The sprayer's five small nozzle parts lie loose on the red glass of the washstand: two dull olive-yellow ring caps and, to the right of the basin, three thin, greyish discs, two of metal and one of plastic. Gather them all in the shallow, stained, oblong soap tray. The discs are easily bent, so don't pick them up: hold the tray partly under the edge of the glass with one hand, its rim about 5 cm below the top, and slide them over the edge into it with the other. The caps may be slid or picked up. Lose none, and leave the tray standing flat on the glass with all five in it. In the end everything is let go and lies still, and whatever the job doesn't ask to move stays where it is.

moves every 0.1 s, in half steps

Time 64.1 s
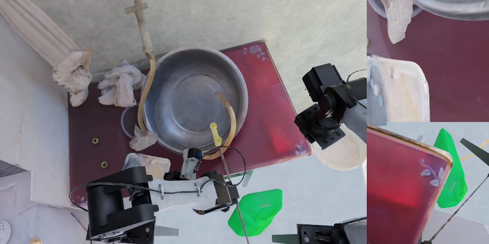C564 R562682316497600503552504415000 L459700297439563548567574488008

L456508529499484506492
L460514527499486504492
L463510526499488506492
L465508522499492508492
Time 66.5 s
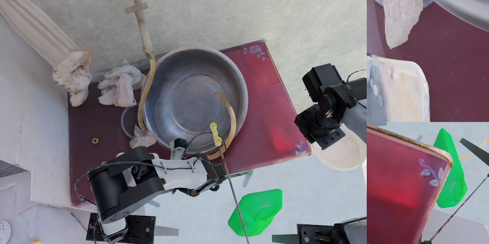C564 R562682316497600503552504415000 L450708304432562540566575496008

hold
L500504498
L500506498
L500508498
L500508498
L502504498500500500514
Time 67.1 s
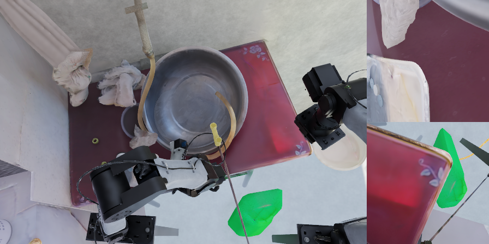C564 R562682316497600503552504415000 L450709304432562539566575496010

L502502498500500500507
hold
hold
hold
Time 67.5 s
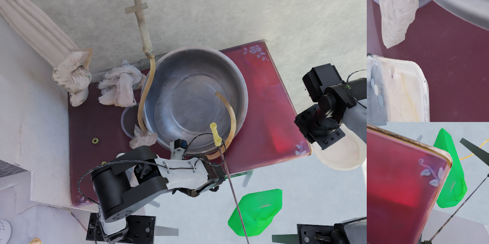C564 R562682316497600503552504415000 L450709304432562539566575496016

hold
hold
L502500500500500498511
L502500500500500498511
L502500498500500498506
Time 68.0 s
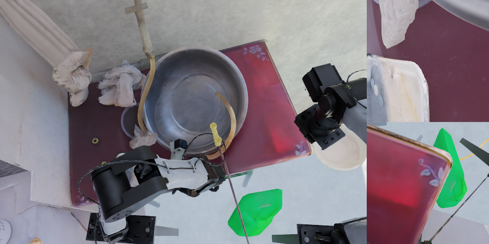C564 R562682316497600503552504415000 L450709304432562539566575496026

hold
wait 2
L506486499
L510474499
L514452500
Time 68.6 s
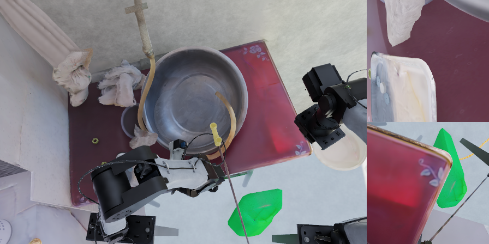C564 R562682316497600503552504415000 L449708303430560538563577495026

L524438503503498492500
L501438508501498476500
L470448510497496461500
L459462507492498467500
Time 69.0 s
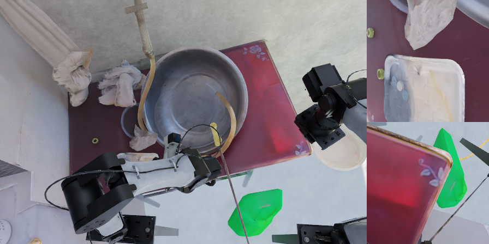C564 R562682316497600503552504415000 L448698305438568539573568498026

L439474504483500472507
L431486503478504469507
L441488501479506475500
L441494501479510473500
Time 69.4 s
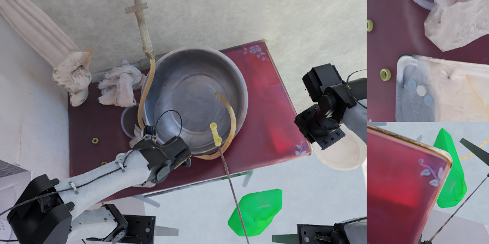C564 R562682316497600503552504415000 L437695306450580533584554499032

L437506500477512471500
L444506497479512475500
L448510497477516473505
L442520499476516467505
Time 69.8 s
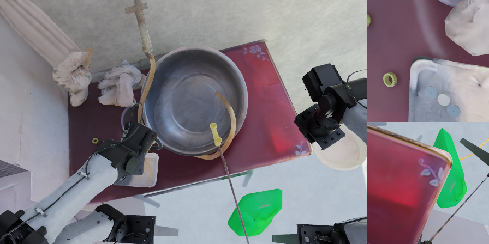C564 R562682316497600503552504415000 L425696308462589526592539500035

L450518496479518471500
L458518497482524467500
L462520501482524464500
L462518501484520464500
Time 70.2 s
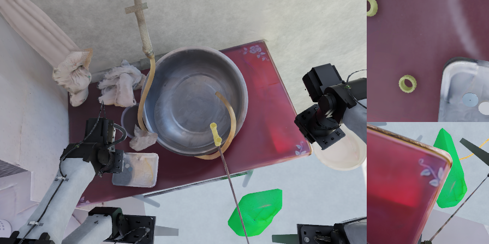C564 R562682316497600503552504415000 L414698307476596517597524500036

L488512502489524472500
L495506511495522475505
L492500517501518476505
L485496520501512478500
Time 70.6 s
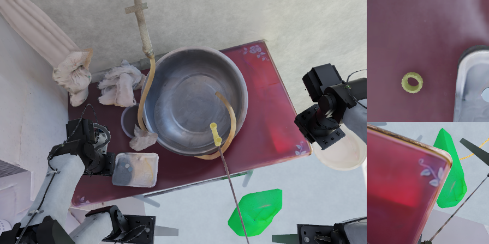C564 R562682316497600503552504415000 L410702305488599510599513495041

L487490527504512480500
L488488529506510485500
L491488525506510485500
L489488525508508487500
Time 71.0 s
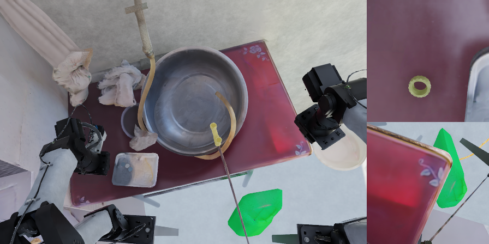C564 R562682316497600503552504415000 L407703306495600508600506493041

L489486525508508487500
L489488525507506489500
L493486525507506491500
L497486522507506493500
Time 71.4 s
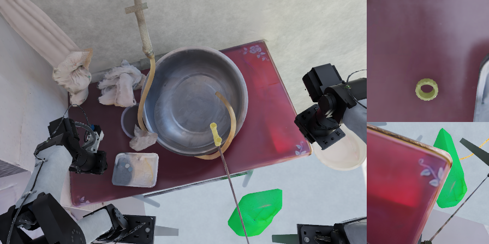C564 R562682316497600503552504415000 L405703306499600507600502492041

L499484522509506495500
L499484520509504495500
L500484518509502495500
L500486518509502495500
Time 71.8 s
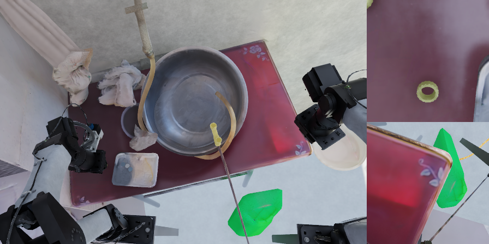C564 R562682316497600503552504415000 L405702307500600509600501492041

L502488514506502497500
L503494508
L501496504
hold
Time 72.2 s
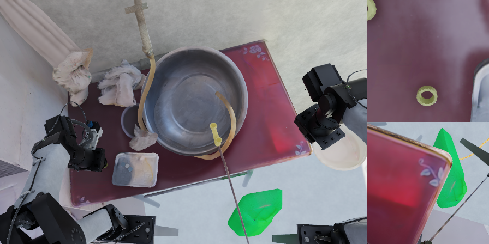C564 R562682316497600503552504415000 L406701309501599511600500491041

hold
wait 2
L498516502
L498530504
L498542500
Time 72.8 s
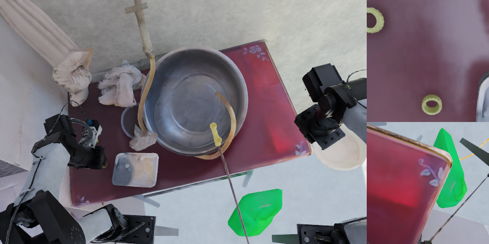C564 R562682316497600503552504415000 L404702312500599515600501491041

L504540486492500497500
L509540479490500497500
L506538483494500497500
L506540483494500497500
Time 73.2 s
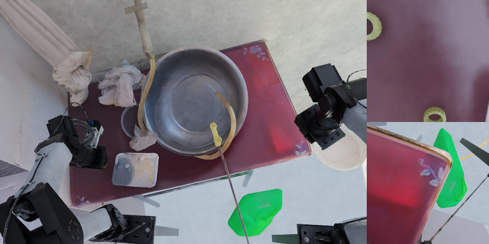C564 R562682316497600503552504415000 L404706312500599515600501490041

L508540481492500497500
L508534481492500497500
L508534481492500497500
L508534481492500497500
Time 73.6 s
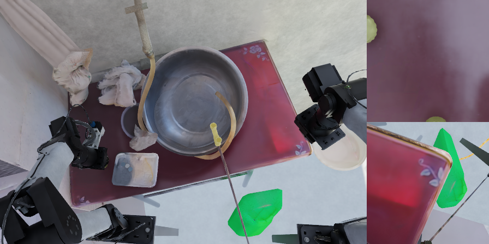C564 R562682316497600503552504415000 L404708312500599514600501490041

L511532479492500497500
L511526477492500497500
L511522479494500497500
L508520481494500497500
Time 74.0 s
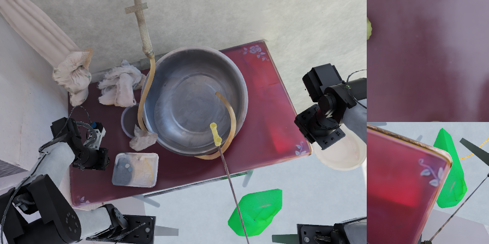C564 R562682316497600503552504415000 L404710312500599514600501490041

L508520481494500497500
L508518481494500497500
L508514485
L505508493
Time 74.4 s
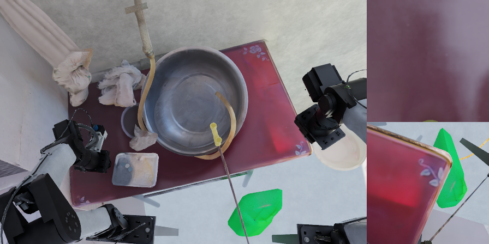C564 R562682316497600503552504415000 L405711310501599512600500490041

L502504496
L502504496
L502500496498500500494
L502496496498500500494
L502496496498500500488
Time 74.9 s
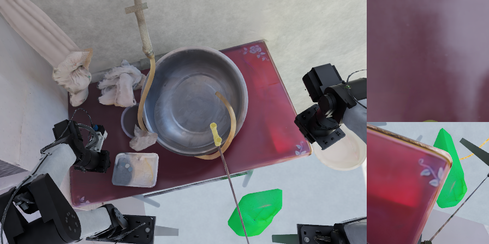C564 R562682316497600503552504415000 L405711310501599512600500490033

L500496498498500500490
L500496498500500500495
L502496498
L502496498
L502496498
L500496500500500500492
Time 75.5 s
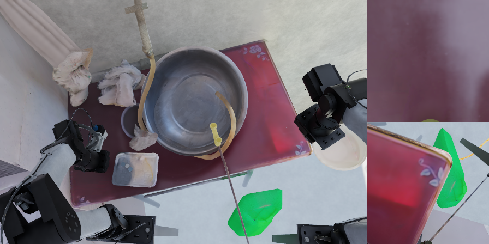C564 R562682316497600503552504415000 L405711310501599511600500490025

L500496500500500500492
L500496502
L499496504
L499496504
L499496504
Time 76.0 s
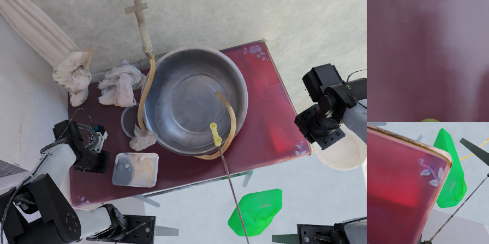C564 R562682316497600503552504415000 L405711310502599511600499490020

L499496504502500502491
L498496504502500502491
L498496504502500502492
L498498504502500500492
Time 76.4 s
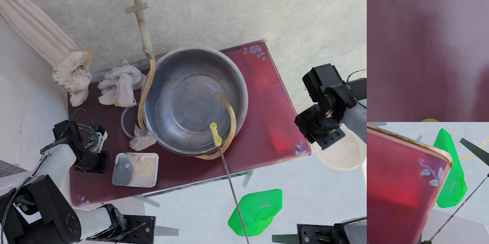C564 R562682316497600503552504415000 L405711309502599511600499490019

L498498504502500500492
L498490504
L499482504
L501454504
L501426508
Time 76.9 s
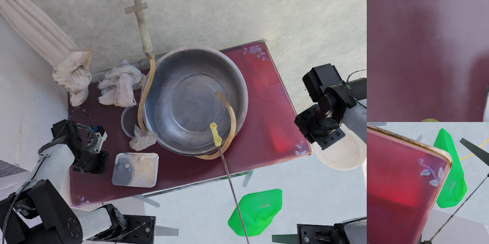C564 R562682316497600503552504415000 L406707307503600508600498490019

L522432503506498503490
L545452494508498503490
L561480479
L558496471500494502490
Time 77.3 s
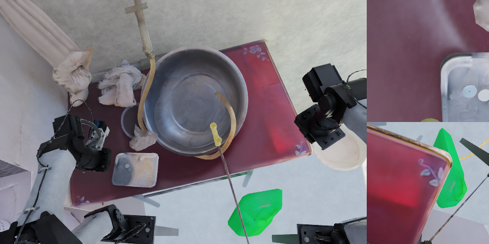C564 R562682316497600503552504415000 L414697308502599515599500487019

L549512464494492501490
L528516469492490501490
L519514474492490501490
L517514474492492503490
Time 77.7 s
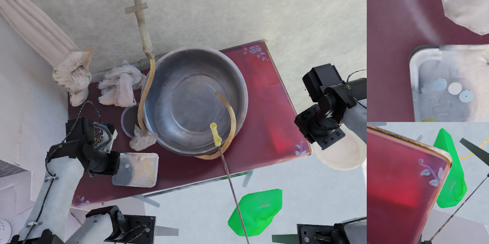C564 R562682316497600503552504415000 L420697305503599514599499488019

L520514472494494503490
L515514476494494503490
L513514477494494503490
L511514477494494503490
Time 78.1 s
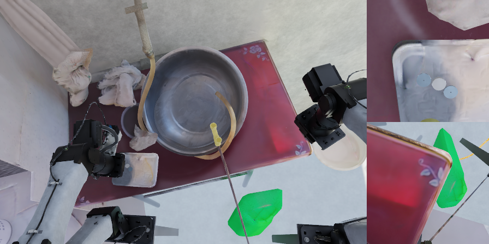C564 R562682316497600503552504415000 L424697303503599515599498489019

L511514475494494503490
L509514477493494505490
L504516480491496505490
L498516484491496505490
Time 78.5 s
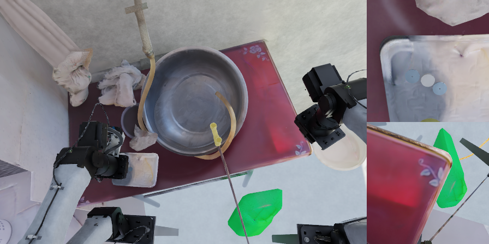C564 R562682316497600503552504415000 L426697302503599515599498489019

L494516483493496505490
L494516483493496505490
L494516485493498505490
L495510489494498503490
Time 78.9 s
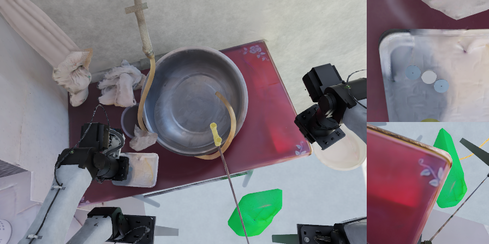C564 R562682316497600503552504415000 L426698301502599513600499491019

L497506494
L499504496
L498504498
hold
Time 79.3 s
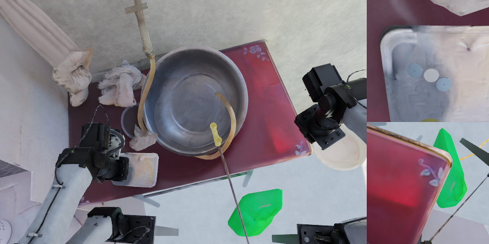C564 R562682316497600503552504415000 L425699300501599512600500491019

hold
hold
hold
L500520500
L500540500
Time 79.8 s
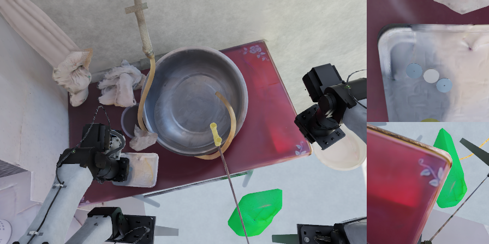C564 R562682316497600503552504415000 L425701300501599511600500491019

L500544500
L500536498
L502518502
L501506504
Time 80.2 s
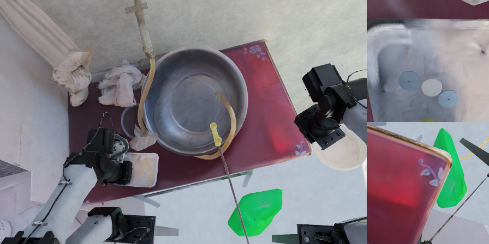C564 R562682316497600503552504415000 L425707299501600510600500491019

L501500506504500501514
L501500508504500501511
L501500506504500501507
L501498506
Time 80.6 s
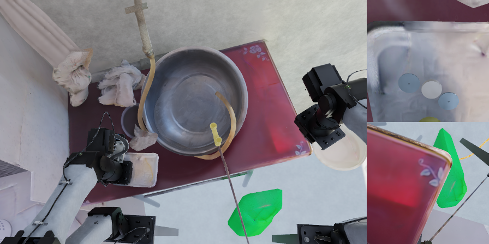C564 R562682316497600503552504415000 L425707299501599510600500491030

L499498504
L499498504
L499472504
L500448502
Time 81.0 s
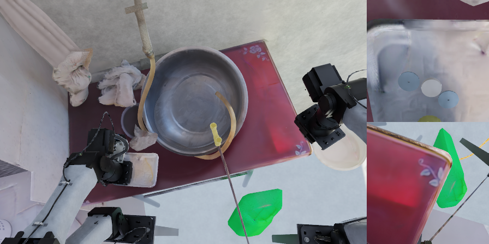C564 R562682316497600503552504415000 L425706298500600508600500491030

L480440532
L461442568510500499500
L444452574506502499500
L461468550504506499500
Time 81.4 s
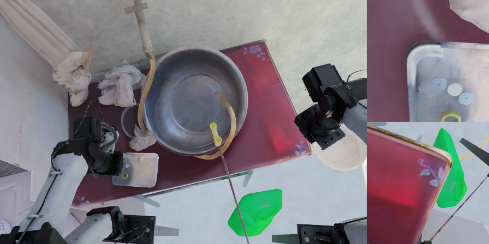C564 R562682316497600503552504415000 L419699305499600509600501495030

L460480549504508499507
L454490559504508497507
L442494573504504497500
L461490556506506497500
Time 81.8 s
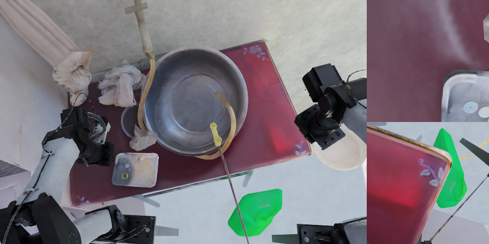C564 R562682316497600503552504415000 L412700312499600508600501495036

L459494555506506497500
L452496562506504497500
L443500571506502497500
L459498555504504497500
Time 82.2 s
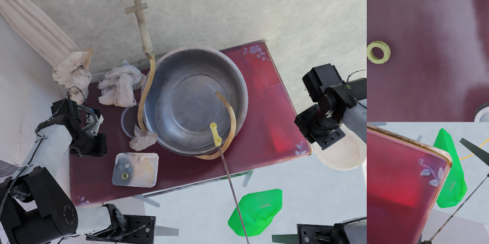C564 R562682316497600503552504415000 L404701320499600508600501495036

L464496548506504497507
L466496546506504497507
L466496546506502497500
L470496543506502497500
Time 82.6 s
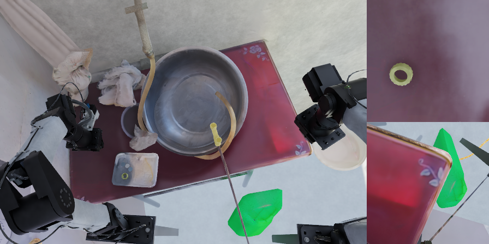C564 R562682316497600503552504415000 L400703325499600508600501494042

L475494537506502497500
L478494533506502497500
L478492531507502495500
L478492529507500495500
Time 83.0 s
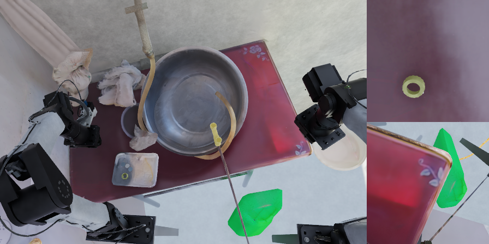C564 R562682316497600503552504415000 L397703327499600508600501494042

L480494530506500497500
L482494530506502497500
L485494526506502497500
L487492523506502497500
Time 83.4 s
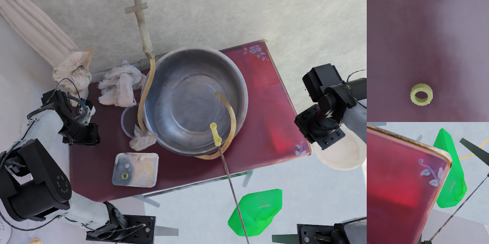C564 R562682316497600503552504415000 L396704329499600508600501494042

L490490519506500497500
L490490519506500497500
L490490519506500497500
L492494513
